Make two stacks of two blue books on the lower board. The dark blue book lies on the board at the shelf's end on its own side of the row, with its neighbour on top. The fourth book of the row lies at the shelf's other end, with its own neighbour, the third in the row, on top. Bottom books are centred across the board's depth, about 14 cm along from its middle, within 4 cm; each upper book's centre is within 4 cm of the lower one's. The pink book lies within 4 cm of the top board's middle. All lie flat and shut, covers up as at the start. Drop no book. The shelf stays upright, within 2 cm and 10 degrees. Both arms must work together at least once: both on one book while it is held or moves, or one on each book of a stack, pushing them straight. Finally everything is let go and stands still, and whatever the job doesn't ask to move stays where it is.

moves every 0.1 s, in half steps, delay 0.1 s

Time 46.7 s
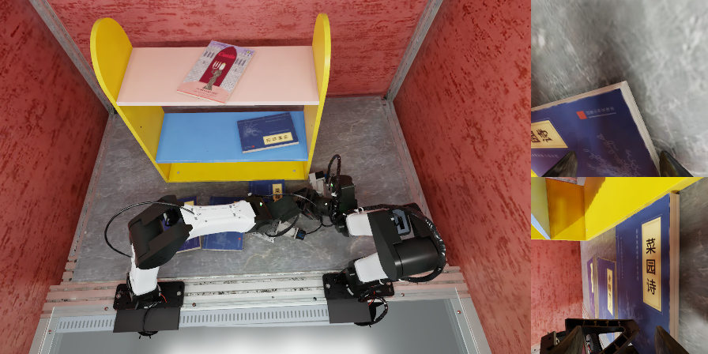C560 R512713347414539534541591499053 L498726335512594533463535414062

L495506528506494500500
L495506526506496500500
L495508524504496502500
L495508524504496502500
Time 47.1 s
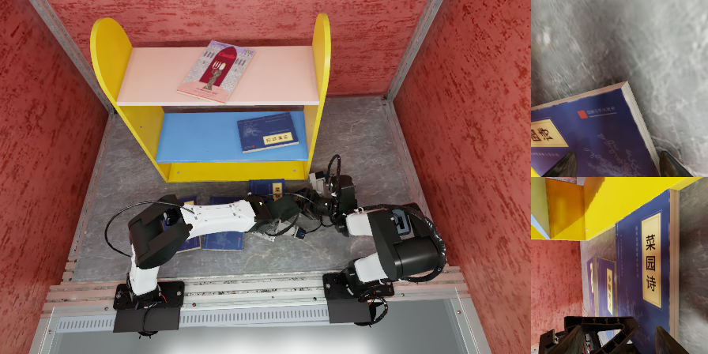C560 R512713347414539534541591499053 L498726336512593534463536414062

L495506524506496500500
L495506522504496500500
L495506522504496500500
L495506522504496500500
L495506526504496500500
L495506530504496500500
L496504534506496500500
L496500536506496500500
L498494536508496500500
L498488538508496500500
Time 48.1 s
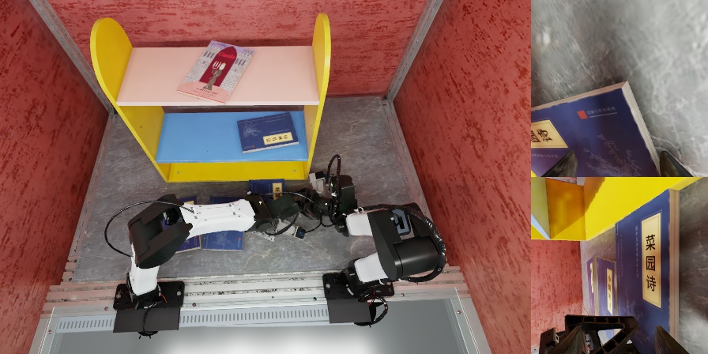C560 R512713347414539534541591499053 L498726336513594533463535414062

L500480538510496500500
L502474538510496498500
L504458538512496497500
L506444538512496497500
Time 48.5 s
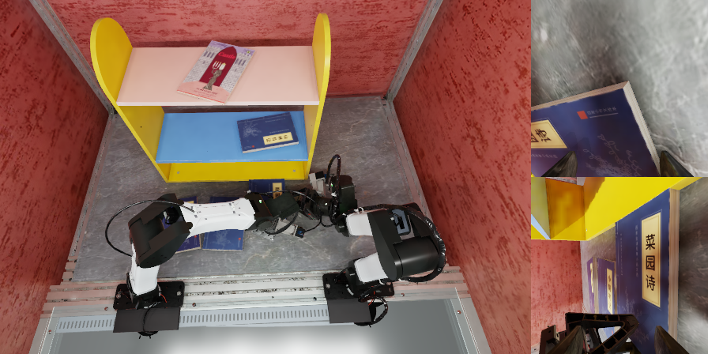C560 R512713347414539534541591499053 L498726337512594532463534413062

L506426540514496497500
L506410542514496495500
L506404542514496493500
L506400544516496493500
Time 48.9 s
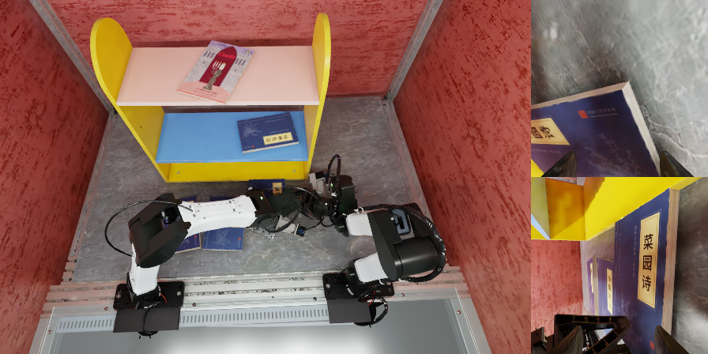C560 R512713347414539534541591499053 L498723337510595531462532413062

L506404544516496491500
L506410544519496489500
L506424542519496489500
L506432542519494489500
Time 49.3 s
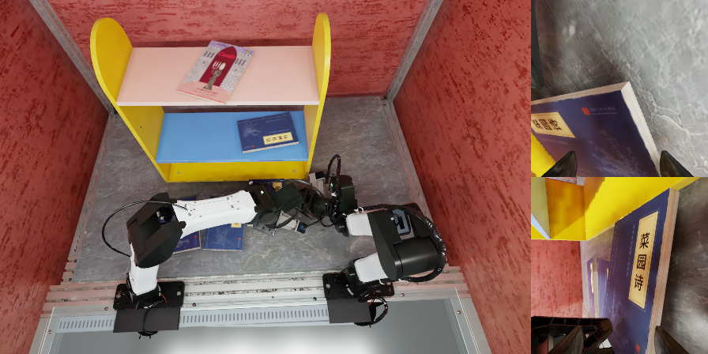C560 R512713347414539534541591499053 L498718337509595530462531413062

L506438540519494489500
L506440540519494489500
L508440540519494489500
L508440540519494489500
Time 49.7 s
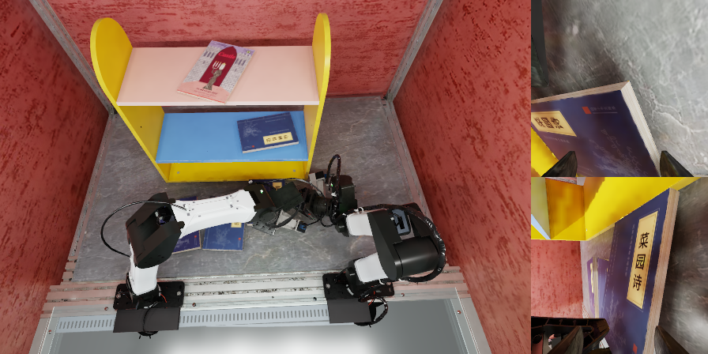C560 R512713347414539534540591499053 L498717337509595530462531413062

L506446538517496489500
L506454538516496491500
L508458536516496491500
L508460536516496491500
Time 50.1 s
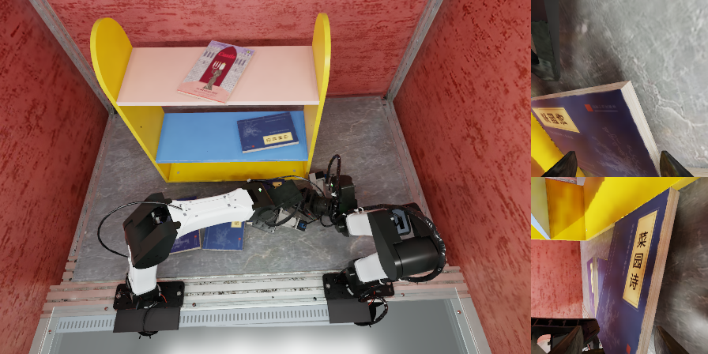C560 R512713347414539534540591499053 L498715338510595531463532413062

L508460536516496491500
R502506502500500504500 L508460536516496491500
R504512502500500506500 L508460536516496491500
R506524504501498512500 L508460536516496491500
R506528502503498518500 L508460536516496491500
R498524498505496518500 L508460536516496491500
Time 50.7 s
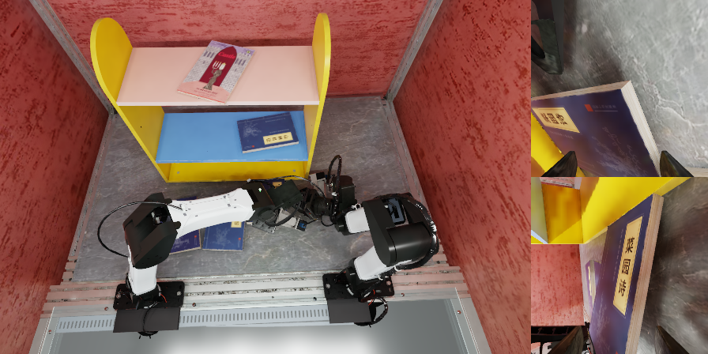C560 R513717349414538534539592495053 L498715338510595531462532413062

R492510496509496518500 L508460536516496491500
R470484499515494515500 L508460536516496491500
R454482496514496509500 L508460536516496491500
R438484491510496504500 L508460536516496491500
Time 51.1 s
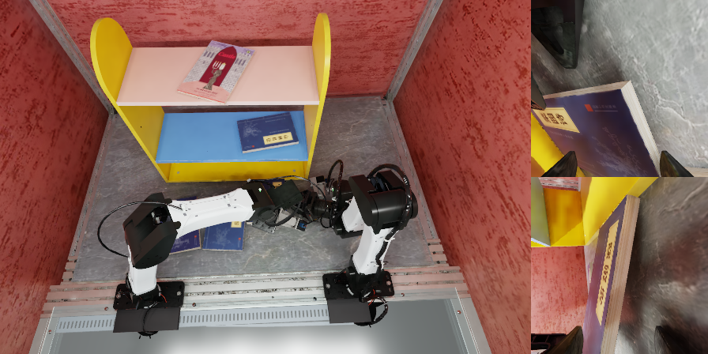C560 R511721349411531533532595496053 L498715338510595531462532413062

R434488495506502502500 L508460536516496491500
R448494503504506502500 L508460536516496491500
R461492512504510502500 L508460536516496491500
R481488517506510504485 L508460536516496491500
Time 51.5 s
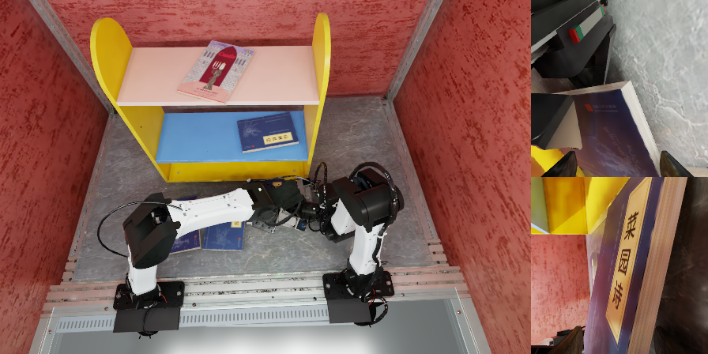C560 R502721346410531529532595496053 L498714338510595531463532413062

R493484516510508506485 L508462536516496491500
R501486512508506508471 L508468534514496493500
R506490508506504508479 L508470532514496493500
R506488504506502508477 L509472524512496493500
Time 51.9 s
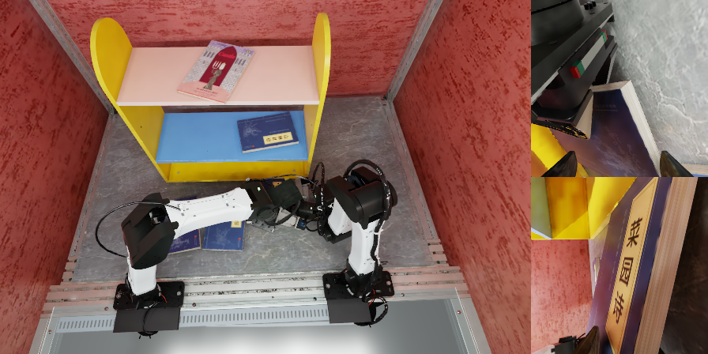C560 R501721348410529532529595495024 L498713339510594533463534413062

R506486502510500508487 L510480504504500494500
R502486494508500506488 L509496448490508498500
R503492488504500504489 L504508414480512501500
R503488486504500502490 L485506403478512501500
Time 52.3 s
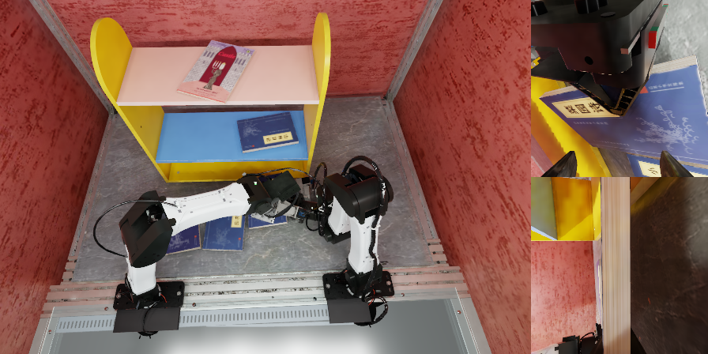C560 R501721348409526533527596497011 L497709346511591541468542415062

R503488486504500502490 L463508396476510503500
R505474478504500498490 L431506394476508505500
R507460470504500494490 L413498396478506505500
R508446462506500490490 L409496393480506505500
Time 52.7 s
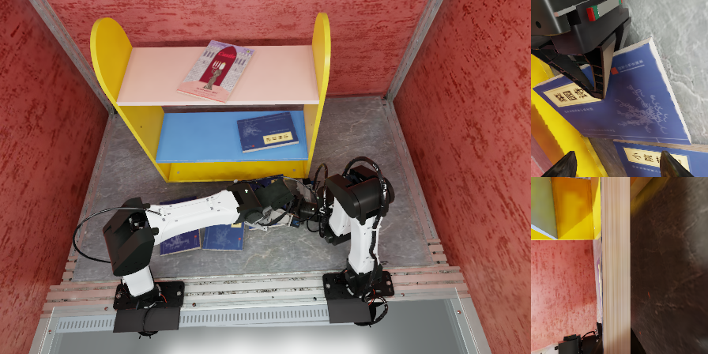C560 R502720347409527533527596495011 L491706338512591540466542416062

R510442460507500486490 L411496395480506503500
R508466460503500484490 L432508411480506505500
R512492465495502484490 L448518423478506507500
R511520473491502486490 L471528436478506509500
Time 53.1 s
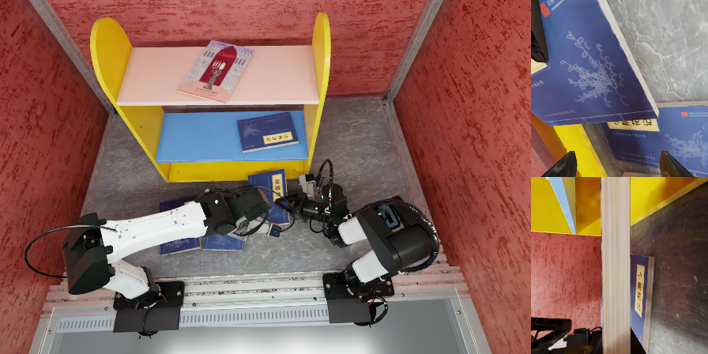C560 R502706343410526535528596503011 L479701331515590541467543416062

R509530480491502488490 L481534441478506509500
R507520486496500492490 L485534443478506509500
R502508490 L487534445478506509500
R500500492506498498490 L489532445478506509500
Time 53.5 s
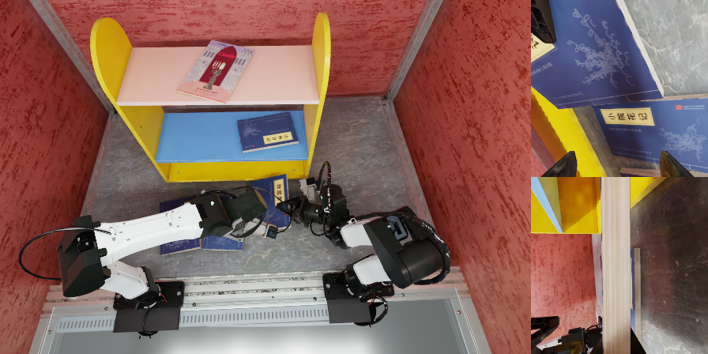C560 R504710341412533533534594495011 L478701330514590540467543416062

R500494494508498500490 L489532445478506509500
R500492496508498500490 L490528453482506507500
R498490498508500500490 L492520468486502505500
R498490502506500502490 L495510484492500502500
